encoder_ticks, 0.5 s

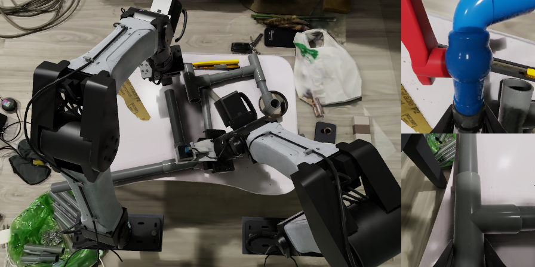R joints 29 94 35 -18 -39 -70, 177 19 18, -15 63 -76, 97 23 -1, 32. L joints -14 117 85 -51 -3 -28, 401 109 47, 13 3 -99, 23 -97 0, 33. Camera 53 -5 734, 26 2 -96, 3 -100 -2
2376,3114,2442,1841,1605,1250,32,1888,3385,3017,1471,2011,1734,33

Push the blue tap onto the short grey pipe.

2367,3081,2460,1777,1613,1239,52,1888,3385,3017,1472,2010,1734,0
